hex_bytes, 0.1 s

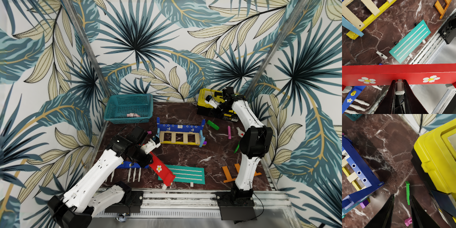R 295 720 597, -33 88 34, 67 -4 75, 33. L -93 700 257, 41 91 6, 66 -25 -71, 17. Camera 893, 2 78 63, 100 -2 0

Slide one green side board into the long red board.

78E84586380A7E27FEA2381F8417FF7D881488EFFF
